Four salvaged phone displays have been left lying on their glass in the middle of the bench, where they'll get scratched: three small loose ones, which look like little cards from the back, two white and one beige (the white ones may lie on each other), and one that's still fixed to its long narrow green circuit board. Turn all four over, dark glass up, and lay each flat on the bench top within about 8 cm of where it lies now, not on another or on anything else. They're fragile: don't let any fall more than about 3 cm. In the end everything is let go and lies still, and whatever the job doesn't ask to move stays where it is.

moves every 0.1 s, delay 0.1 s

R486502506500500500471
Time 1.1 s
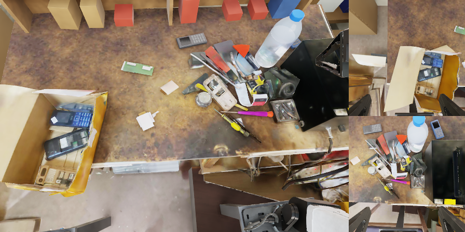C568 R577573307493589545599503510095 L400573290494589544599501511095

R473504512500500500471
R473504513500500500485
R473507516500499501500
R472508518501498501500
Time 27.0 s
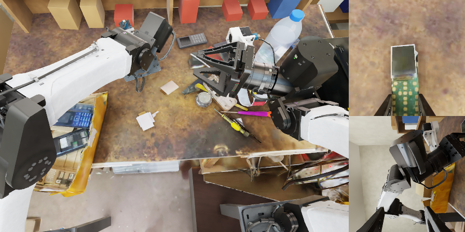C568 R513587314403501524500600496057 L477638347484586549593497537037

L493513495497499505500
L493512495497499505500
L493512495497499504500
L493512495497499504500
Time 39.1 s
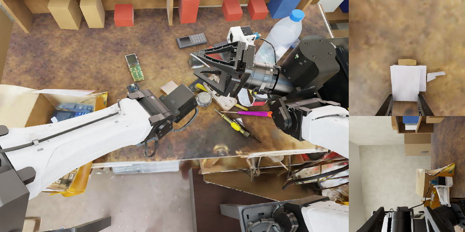C568 R513587314403501524500600497057 L485645299483595527590504544035

L501501503
L501501503
L501501502500500499507
L500501502
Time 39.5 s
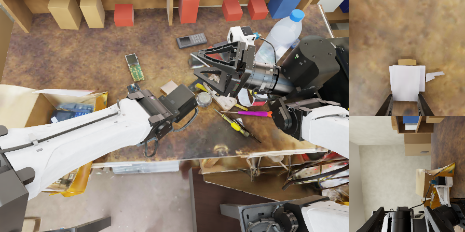C568 R513587314403501524500600497057 L486645299484595528590503544035

L500501502
L500501502
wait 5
L501500501
L501499501
L501496501
L501493501
L501486501501500497500
L501478501501499495500
L500468503502496488500
L498463503503494482500
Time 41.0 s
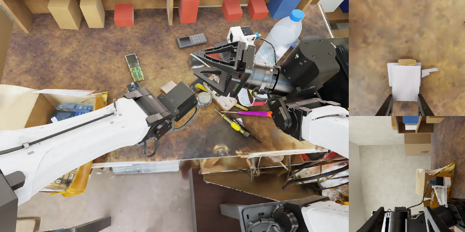C568 R513587314403501524500600497057 L487642299488595528590498544035

L495464504503493478500
L497466504504492476500
L501469506504493474500
L504471507505494473500
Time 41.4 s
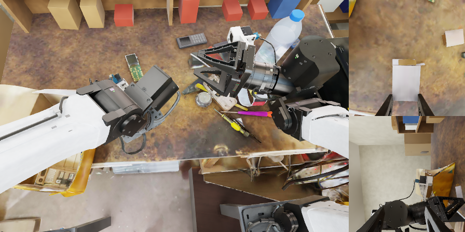C568 R513587314403501524500600497057 L485630300506595531584478549035

L505470509505495472500
L506469511506496472500
L507468513508497471500
L507468513509498471500
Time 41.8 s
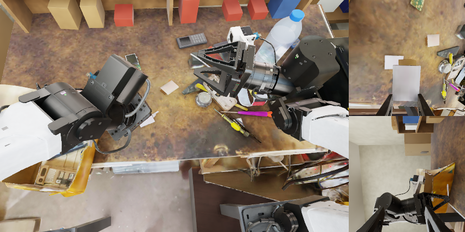C568 R513587314403501524500600497057 L483622301529589536573456552035

L507468513509499471500
L508466515511500470500
L509465516512502470500
L509465515513503470500
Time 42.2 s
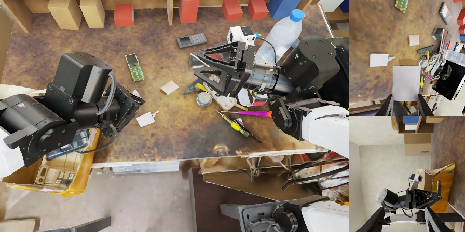C568 R513587314403501524500600497057 L482615303549576542557435551035

L510464516515505471500
L510462515517506471500
R489501505 L510461515518507471500
R477502510 L510459515520508472500
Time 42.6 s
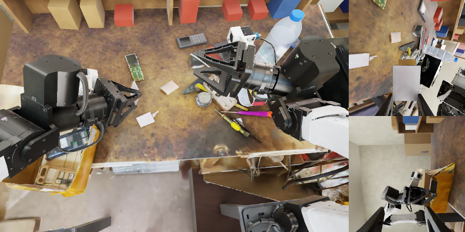C568 R513587314403501524500600497057 L482609306567557547539419543035

R466505513 L511459513521509474500
R461510513 L511461512521509477500
R467512512 L510468510518508481500
R473510511500504501500 L508475508516508484500
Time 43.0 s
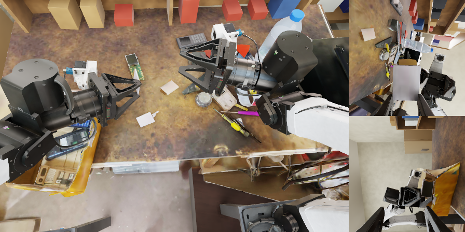C568 R503588316402502521501600497057 L484602309580533549521407528035

R478508510501504501500 L507478506515507486500
R481506508501504501500 L506480505514506488500
R484505507500503501500 L505483504512505490500
R486504505 L503484503511504491500
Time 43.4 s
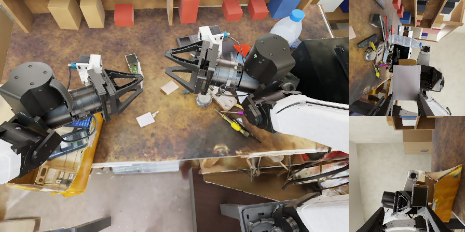C568 R497591317402501522501600497057 L486598310586519547511402518035

R487505505 L502486503511504493500
R487506504 L502489503510504493500
R489506504 L502491503509503494500
R492505504 L503491503508503495500
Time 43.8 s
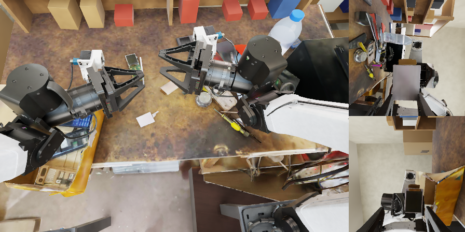C568 R494591317403501522500600498057 L487596311589510545506401510035

R494504504 L503491502507503495500
R495504504 L502492502506502496500
R495504503 L501494502505501497500
R495504503 L501495503504500498500
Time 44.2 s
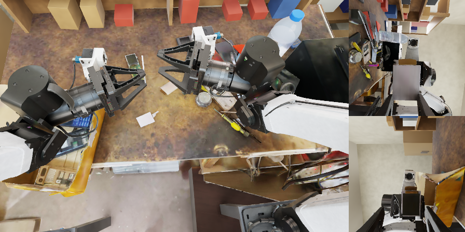C568 R493591318403501523500600498057 L488595311590506543503400507035

R495505503 L500496503504500498500
R495504503 L500497503503500498500
R495505502 L500497502503500499500
R495505502 L500498502
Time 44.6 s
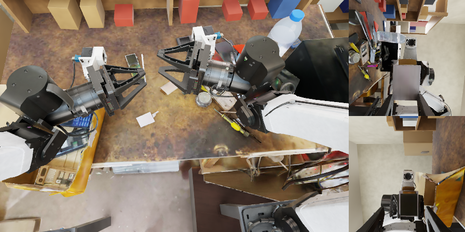C568 R493591318403501523500600498057 L488594311590505543503400505035

R495505502 L500499503
R495505502 L500498503
R495505502 L500498503
R496504502 L500499502
R498501502 L500498503
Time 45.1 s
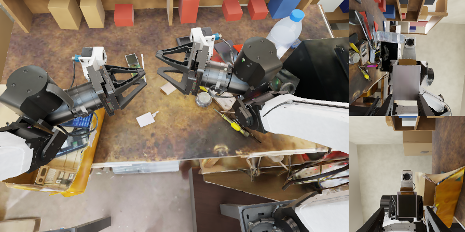C568 R493593318403501523500600497057 L488594311590505543502400505035

R499499502 L500499503
L500498503
L500499503
L500499503
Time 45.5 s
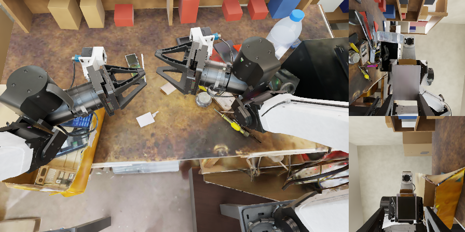C568 R492592318403501524500600497057 L488594311590505543502400505035

L500499503
L500498503
L500498503
L500498502
L500498502
L500498502
L500498502
L500498502
L500498502
L500499502
